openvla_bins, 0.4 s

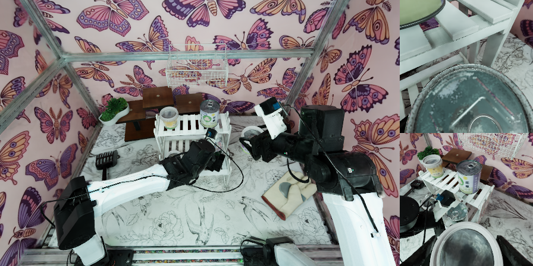R 152 6 515, -51 -22 83, 80 -46 38, 70. L 48 71 713, 42 -25 87, 87 38 -31, 89. Camera 802, -1 -64 -77

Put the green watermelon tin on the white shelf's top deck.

128 128 128 128 128 128 179 129 128 129 128 128 128 215
